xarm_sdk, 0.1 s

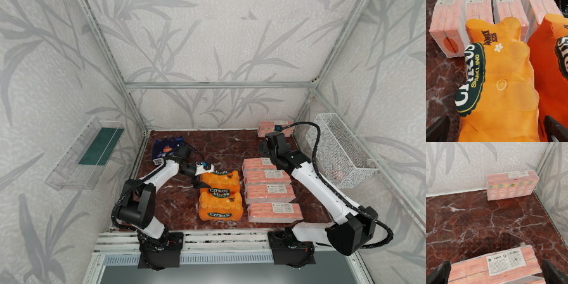R 370 -240 283, 80 -24 -55, -24 -97 8, 91. L 264 76 146, -7 -82 -56, -100 9 -1, 92. Camera -116 57 901, 64 0 -77, -1 -100 -1
right.set_servo_cartesian([369.6, -239.6, 283.4, 171.9, -56.0, -7.1])
right.set_gripper_position(833)
left.set_servo_cartesian([264.4, 76.0, 146.2, -178.9, -55.7, -96.0])
left.set_gripper_position(843)

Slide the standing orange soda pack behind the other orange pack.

right.set_servo_cartesian([369.6, -239.6, 283.2, 171.9, -56.0, -7.1])
right.set_gripper_position(836)
left.set_servo_cartesian([264.8, 87.6, 170.0, -178.5, -56.1, -96.4])
left.set_gripper_position(850)
